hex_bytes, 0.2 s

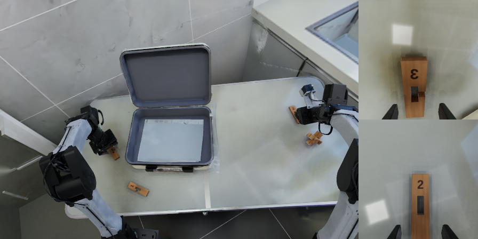R 409 824 475, -9 84 54, 99 0 17, 45. L -428 824 365, 0 100 0, 81 0 59, 45. Camera 874, -12 85 51, 99 14 0

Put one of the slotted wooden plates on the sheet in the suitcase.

7D88078757F78157FB86F7EE7F58147FE80E80783D
